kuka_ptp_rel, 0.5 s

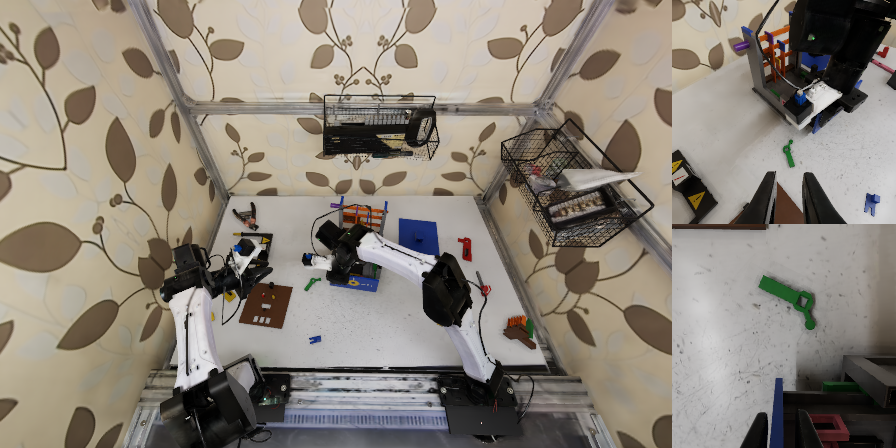R joints 50 130 114 -61 -7 -30, 303 87 82, 5 25 -97, 99 -16 1, 17. L joints 27 61 53 -60 62 65, 247 265 242, 57 -70 -43, -78 -63 0, 20. Camera -127 70 889, 63 1 -78, 1 -100 -1

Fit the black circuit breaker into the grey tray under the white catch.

R: PTP_REL {A1 -0.41, A2 -1.66, A3 3.08, A4 -4.83, A5 -0.12, A6 -0.38}
R: GRIP(16.6)
L: GRIP(20.3)
